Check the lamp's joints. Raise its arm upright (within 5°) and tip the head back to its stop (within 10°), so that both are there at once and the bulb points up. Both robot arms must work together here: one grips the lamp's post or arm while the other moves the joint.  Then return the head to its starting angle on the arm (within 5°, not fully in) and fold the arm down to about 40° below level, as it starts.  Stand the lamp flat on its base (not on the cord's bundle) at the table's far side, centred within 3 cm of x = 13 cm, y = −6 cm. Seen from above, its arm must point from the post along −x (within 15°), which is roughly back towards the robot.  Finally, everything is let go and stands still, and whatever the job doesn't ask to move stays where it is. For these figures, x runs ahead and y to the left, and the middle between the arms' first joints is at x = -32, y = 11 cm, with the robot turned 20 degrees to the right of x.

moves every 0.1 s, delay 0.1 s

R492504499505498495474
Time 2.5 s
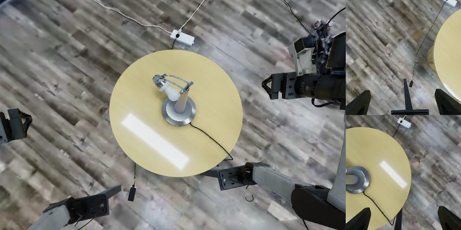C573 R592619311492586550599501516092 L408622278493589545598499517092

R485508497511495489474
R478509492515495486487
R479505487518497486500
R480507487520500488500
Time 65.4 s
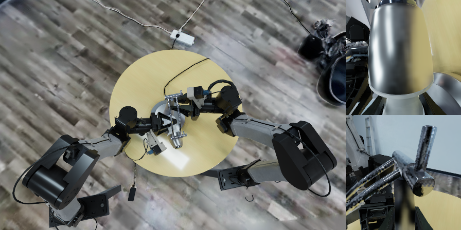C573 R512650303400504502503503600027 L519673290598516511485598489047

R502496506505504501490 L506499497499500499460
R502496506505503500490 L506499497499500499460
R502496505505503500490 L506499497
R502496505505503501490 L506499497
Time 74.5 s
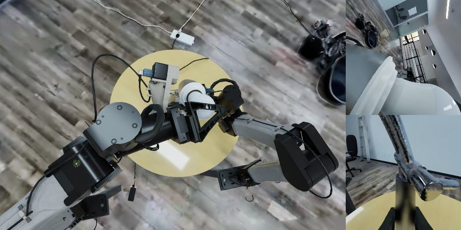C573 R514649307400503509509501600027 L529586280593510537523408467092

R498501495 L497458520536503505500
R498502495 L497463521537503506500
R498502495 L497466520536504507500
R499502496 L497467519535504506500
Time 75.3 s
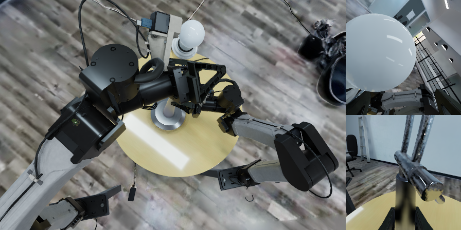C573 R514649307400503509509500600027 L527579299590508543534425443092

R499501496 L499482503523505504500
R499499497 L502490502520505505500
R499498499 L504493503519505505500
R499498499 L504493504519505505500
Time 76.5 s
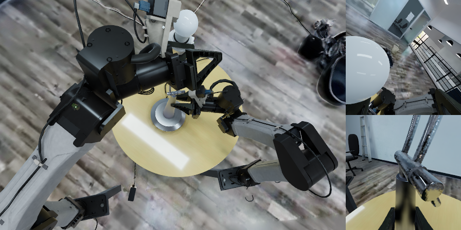C573 R514650306400503508508500600027 L526578306589507545538434435092

L503489495515505502500
L503489494515505503500
L503489495515505503500
L503489495515505502500
L503489494515505502500
L503489495515505503500
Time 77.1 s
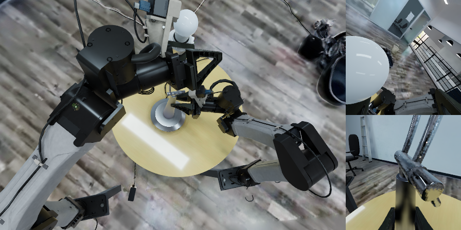C573 R514650306400503507507501600027 L526578306589507545538434435092

L503489494515505503500
L503489494515505502500
L503489494515505502500
L503489495515505503500
L503489495515505503500
L503489494515505502500
L503489494515505502500
L503489495515505502500
L503489494515505503500
L503489495515505503500
L503489495515505502500
L503489494515505502500
L503489494515505502500
L503489494515505502500
R500499501 L495489487515505503500
R500500500501500499490 L487489480515504503500
L476489471515504503500
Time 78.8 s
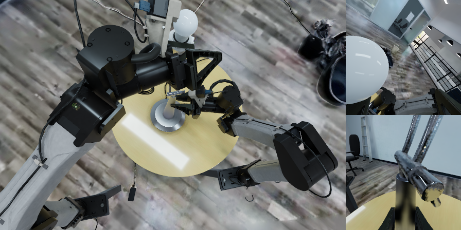C573 R513650305400503506506500600027 L525578305589507545538435434092

R501499502 L467489466514503502500
R503499505 L469489467514503502500
R504499508498504500490 L477487488513505503500
R504499509497505500490 L484486508513506503500
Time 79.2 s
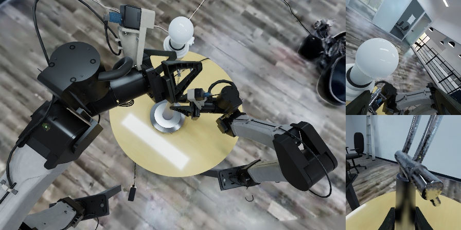C573 R513650303400503502502496600027 L514576300587505549540436435092

R504500510497506500490 L493490509512507503500
R504500510496506500490 L503490513512510504500
R504500511496506500490 L509488517512511504500
R504500511496506500490 L508486520513510503500
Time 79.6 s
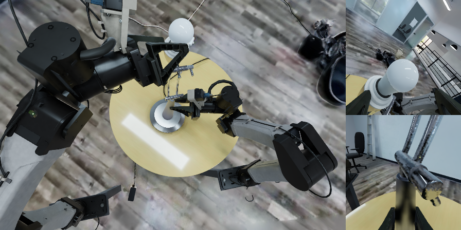C573 R513650303400503502502495600027 L509574310586505551542436436092

R504500511495506500490 L521490516512510504500
R504500511495506500490 L534491511512510504500
R504501511495506500490 L536491504513510504500
R504501511495506500490 L536494500512509504500
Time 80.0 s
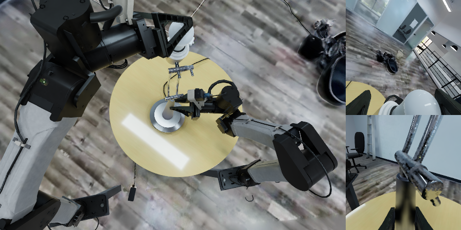C573 R513650303400503502502495600027 L512573320586505551542436436092

R504500510495506500490 L538495497512509504500
R504501510495506500490 L532492479510509502500
R504501510495506500490 L525491460508509501500
R504501510494506500490 L520487445506509500500
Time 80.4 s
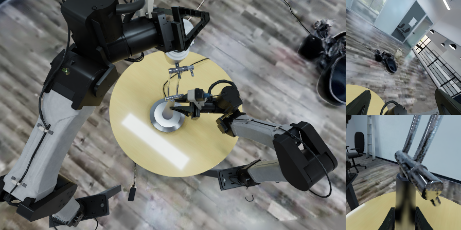C573 R513649303400503502502494600027 L521575321587506549540434436092

R504502510494506499490 L516480437504509497500
R504502512493507499490 L517476430502511495500
R505503516490509499490 L520476426500513494500
R505504518488510499490 L521480438502515496500
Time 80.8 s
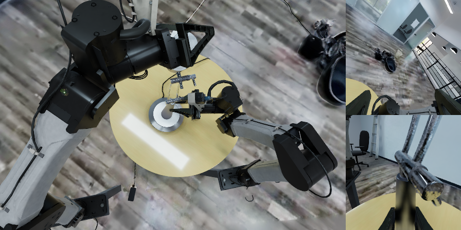C573 R512648300400502496496488599027 L522572311585506552541430442092

R506504519488511499490 L521486437502515495500
R505505519487511498490 L520492435500515495500
R505505520486512498490 L521495427498515495500
R505505520486512498490 L519496440500515497500
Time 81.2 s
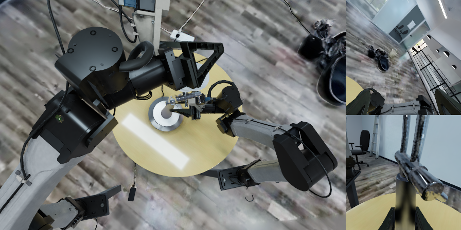C573 R512648300400501496496486599027 L524570298587503549533423445092

R506505520486511498490 L517500445500514497500
R505505519486511498490 L516505444499513496500
R505505519486511498490 L517509436497513495500
R506505520486512498490 L515506447500512497500
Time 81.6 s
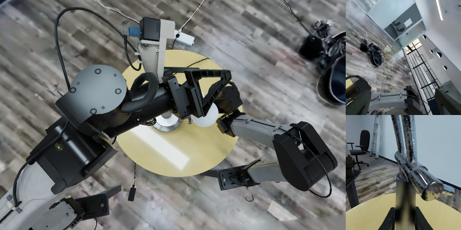C573 R512648300400501496496487599027 L527572287589502546527418450092

R506505520486512498490 L513510452500511497500
R506505520486512498490 L512514452499511496500
R506505519486511499490 L513520444497512496500
R506505519486511499490 L512515455500511498500
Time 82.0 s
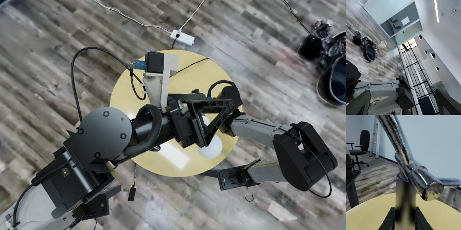C573 R512648301400502497497487599027 L529577275591500542519411458092

R505505517487510499490 L510517458500510497500
R505505516487510499490 L508521459500509496500
R505505516488509499490 L508529453498510496500
R505505515488509499490 L508520462501509498500
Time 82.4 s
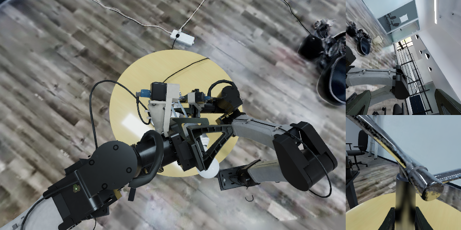C573 R512648301400502498498488599027 L531585266592498539512407466092

R505505515488509499490 L506523466500509498500
R505505515488509499490 L505525467501509496500
R505504515488509499490 L504533463499509495500
R505504514488509499490 L505525469501509498500
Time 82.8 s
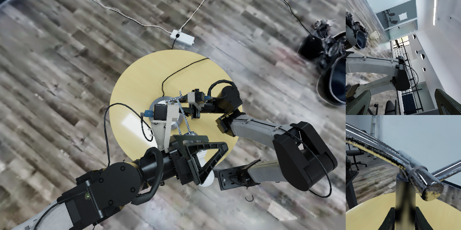C573 R512648302400502499499488599027 L532594260592495538506404473092

R505504515488509499490 L504527471501509498500
R506504514488508499490 L502527473501509496500
R506504514489508499490 L502537471500509496500
R505504513489508499490 L503529475501508499500
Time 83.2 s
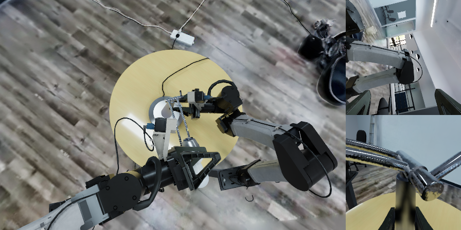C573 R512648302400502500499489599027 L532604256593493536499402481092

R505504512489508499490 L495516476504508501493
R505504513489508499490 L486500476508507500493
R505504513489508499490 L473496473510507500500
R505504513489507499490 L464497472511507500500
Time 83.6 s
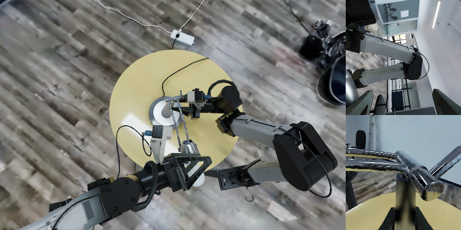C573 R512649302400502500500489599027 L528609254593495536500401486086

R506504512489507499490 L472499474511507501500
R505504512490507499490 L482514482511507501490
R505504512490507499490 L489530488511507502490
R505503512490507499490 L494531489510508503495
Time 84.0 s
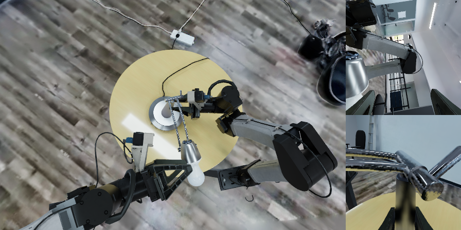C573 R512649302400502500500490599027 L519612251593493537498401485076

R505504512489507499490 L497529489510508503500
R505504512490507499490 L499522488511509501500
R505503512490507499490 L500527489511509502500
R506504512490507499490 L503528489510509504500
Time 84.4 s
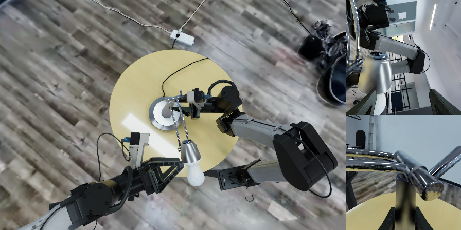C573 R512649302400502500500490599027 L517620253593492537497401485076

R506504512490507499490 L503520488510508504500
R505504511490507499490 L503515487510508503500
R505504511490507499490 L502512487511508502500
R505503511490507499490 L502515487510508503500
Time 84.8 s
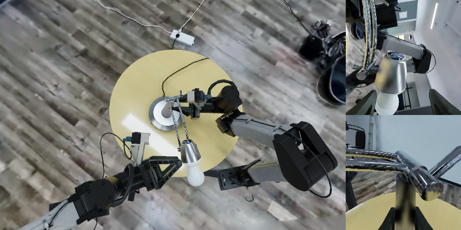C573 R512649302400502500500490599027 L517625254593492536498401485076

R506503512490507499490 L502515487510508504500
R506503512490507499490 L502511486510508503500
R505503511490507499490 L502504486510508502500
R505503511490507499490 L503498485510508502500
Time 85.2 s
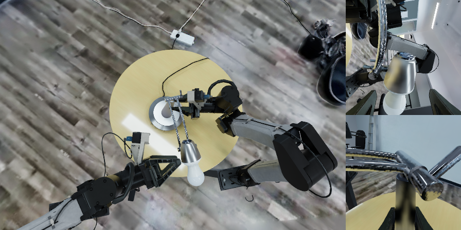C573 R512649302400502501500490599027 L517629254593493536498401485076

R506503511490507499490 L503496485511508502500
R506503511490507499490 L503495485511507502500
R506503511490507499490 L502495485511507502500
R506503511490507499490 L502494486511507502500
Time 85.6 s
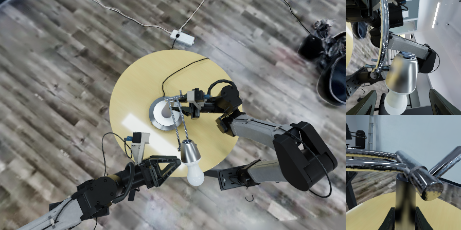C573 R512649302400502501500490599027 L517630254593495536499401486076

R506503511490507499490 L502492486511507501500
R504503508491505500490 L502490485512507500500
R504502505493504500490 L502490485512507500500
R503501502496502500490 L502490485512507500500
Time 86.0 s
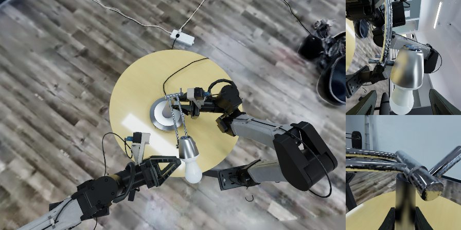C573 R512649304400503504504495600027 L517631254593496536500401487076

R502501501496502500490 L502490485512507500500
R502500501497501501490 L502490485512507500500
R503500501497501501490 L502490485512507500500
R502500500497501501490 L502491487512507500500
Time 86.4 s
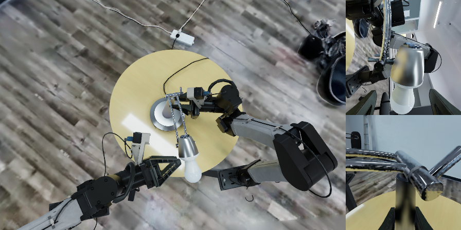C573 R512650305400504505505496600027 L517630254594495535500401486076

R502500500 L502493489510506500500
R502500500 L502497492507504501500
R502500500 L501498495506502501500
R503500500 L501498496506501501500
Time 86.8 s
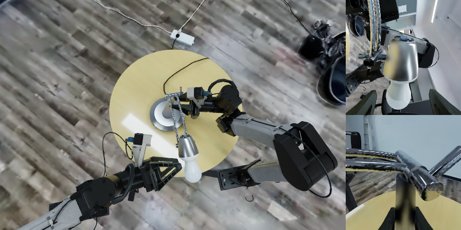C573 R512649305400503505505496600027 L518628252595493530499402481076

R502501500 L501498496505501501500
R502503500 L500498496505501501500
R502503500 L500498497505501501500
R502503500 L501499497505501501500
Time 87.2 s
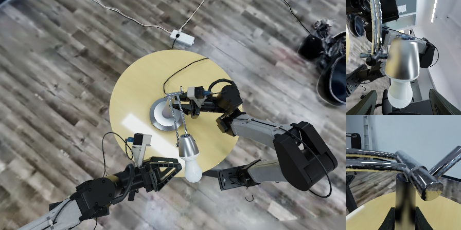C573 R513649305400503505505497600027 L518628252595492530498402480076

R502503500 L501500496505501501500
R502503500 L501500496504501501500
R502503500 L501500497504501501500
R502504499 L501500497504501501500
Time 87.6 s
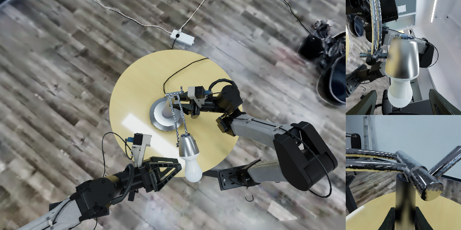C573 R513649305400503505505498600027 L518628252595492530498402480076

R501504499 L501500497504501501500
R501504499 L501500497504501501500
R501504499 L501500497504501501500
R501504499 L501500497504501501500
R501504499 L501500497504501501500
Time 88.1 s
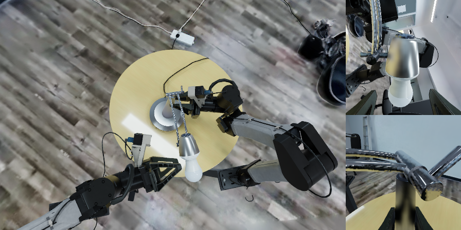C573 R513649305400502506505498600027 L518628252595492530499402479076

R501504499 L501500498503501501500
R501504499
R501503499
R500502499
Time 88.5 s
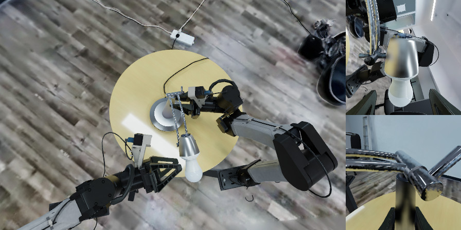C573 R513649305400503506505498600027 L518628252595492530499403477076

hold
hold
hold
hold
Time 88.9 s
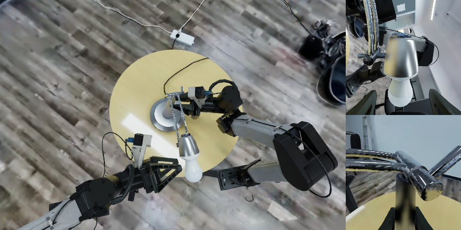C573 R513649305400503506506498600027 L518628251595492529499403477076

hold
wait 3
L504501501502500500500
R500501500 L509502501504500501500
L519506504505500502500
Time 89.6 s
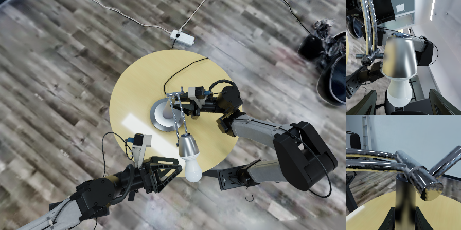C573 R513650305400503506506499600027 L518628252595492529499403475076

L528506504506501502500
L531500506505500501500
L529497507503499500500
L522494507
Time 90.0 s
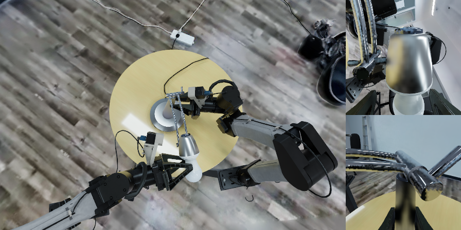C573 R513650305400503506506499600027 L527631253596493526501404471076

L516495507
L509496505501498499480
L506496503500498499480
L504496502500498499491
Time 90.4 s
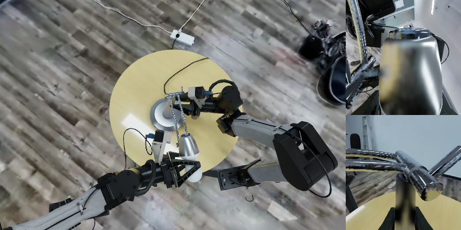C573 R513650305400503506506499600027 L530630254596493526501405470057

L503496502
L503497503
L503497502
L503497502500498499460
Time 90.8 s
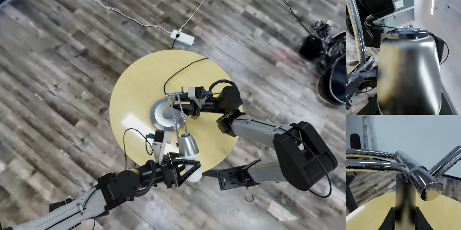C573 R513650305400503506506499600027 L531630254596492526501405470056

L503497502500498499460
L502498504500498500460
L502498504500498500460
L502497503500498499460
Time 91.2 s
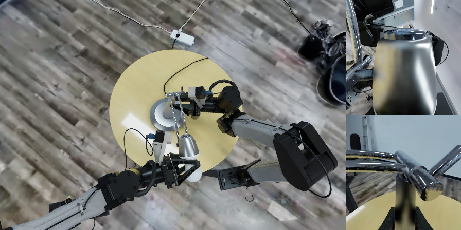C573 R513649305400503506506499600027 L531630253596492526500405470042

L502497504
L502498504
L501503503508498501490
L500509502516499503490
L500516500523499505490
L499519498528499506490
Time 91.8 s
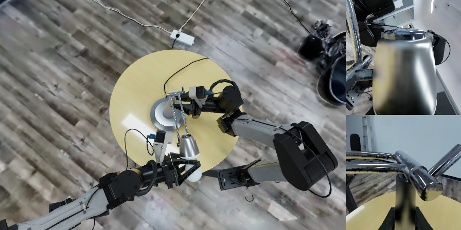C573 R514649305400502506506498600027 L531632253596492526501406466042

R499502501 L499519498532500507490
R500502501 L499520498534500508490
R500502501 L498520499536501508490
R500502501 L498521500536501508490
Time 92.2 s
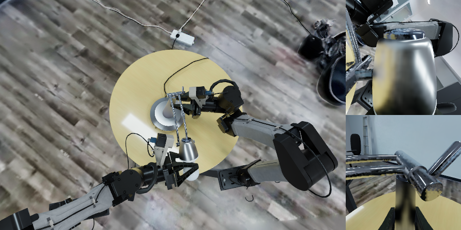C573 R514649305400502506506497600027 L531639253597492523506416446042

R500502501 L498521502536501508490
R499502501 L498521503537501508490
R499502501 L498521504537501507490
R499502501 L497521504537501507490
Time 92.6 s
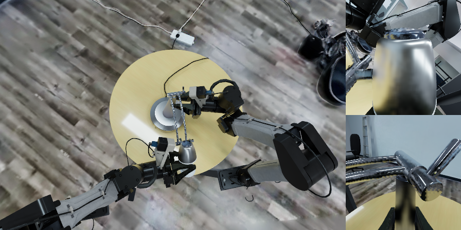C573 R514649305400502506506498600027 L531647254598493519510434426042

L497519505536501507490
L497518506536501507490
L497518507537502507490
R499502500 L497518508537502507490
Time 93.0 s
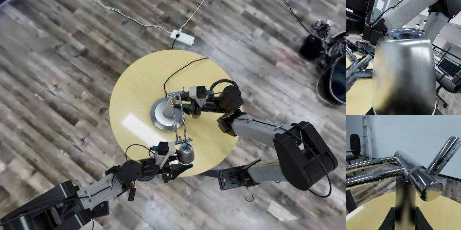C573 R514649305400502506506498600027 L530655256599495516513460409042

L497517509537502507490
L497516510536502507490
L498514511536502506490
L498512512537502505490
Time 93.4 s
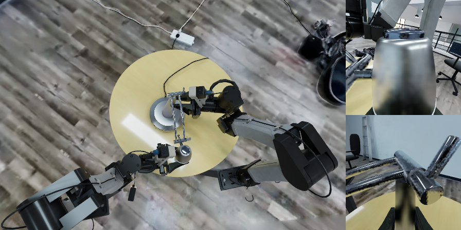C573 R514649305400502506506498600027 L528662260599499513513487402042

L498511514537502505490
L498510514537503505490
L498509515537503505490
L498509516537503505490
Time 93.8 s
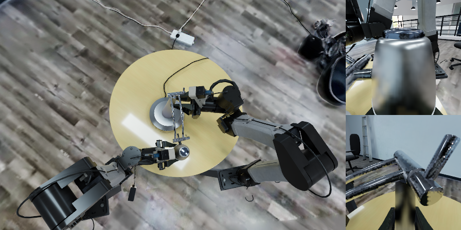C573 R514649305400503506506499600027 L527667264599503512512514402042

L499507516537503505490
L499507517537503505490
L499505518537503505490
L499505518537503505490
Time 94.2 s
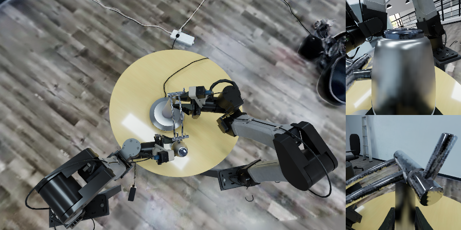C573 R514649305400503506506499600027 L526671269599506512509538408042

L499503518537503506490
L499503519537503506490
L499502519537504505490
L499502520536504505490
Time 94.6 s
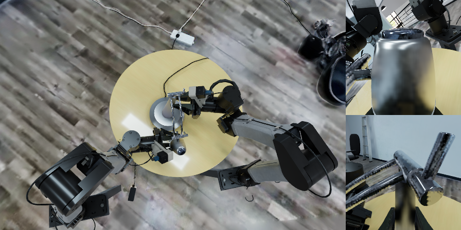C573 R514649305400503506506499600027 L524674276599510513503565424042

L499500519536504506490
L500497517536504506490
L500495515535504506490
L500493514534503506490
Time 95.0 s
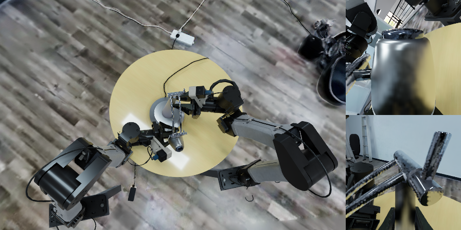C573 R514649305400503507507499600027 L522676282598513514498582442042

L501492509527503504490
L501490507525503504490
L501490506525503504490
L501489506525503504490
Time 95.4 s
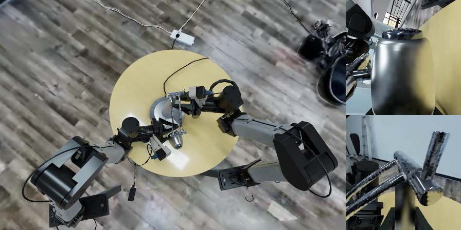C573 R514649305400503507507498600027 L521675286598515516492592462042

L501488506525503504490
L501488505526503505490
L501487505526503505490
L501489503521502504490
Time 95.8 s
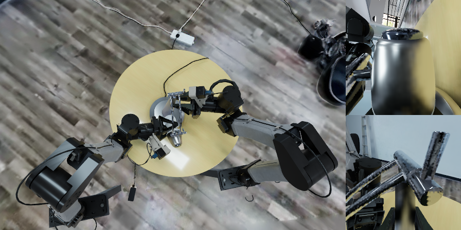C573 R514649305400503507507498600027 L521674288597517518487597479042

L502491500515502502490
L502493499511502501490
L502493498510502501490
L503493498509502501490
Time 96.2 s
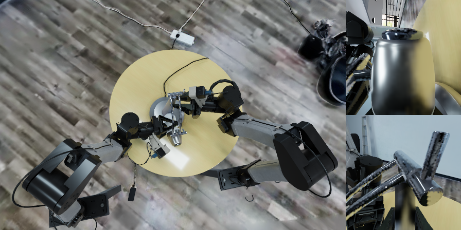C573 R514649305400503507507498600027 L521673289597517519486598484042

L503493498509503501490
L503493498509502501490
L503493498509502501490
L502494498508502501490
